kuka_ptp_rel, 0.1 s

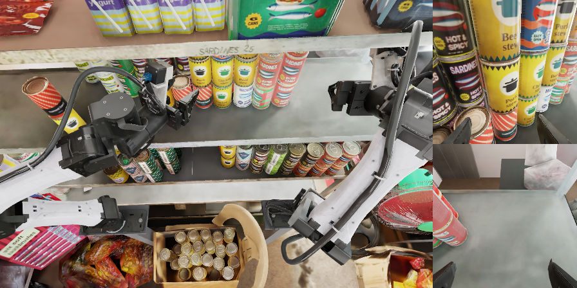R joints -42 59 103 -87 -34 -25, 191 -355 428, 83 1 -55, 0 -100 -3, 92. L joints -67 61 67 -12 -32 -1, 216 30 426, 82 -57 -9, -58 -82 -4, 64. Camera -165 -45 839, 48 1 -88, -3 -100 -2

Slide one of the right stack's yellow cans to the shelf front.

L: PTP_REL {A1 0.02, A2 0.03, A3 0.00, A4 0.18, A5 0.00, A6 0.01}
L: GRIP(64.1)
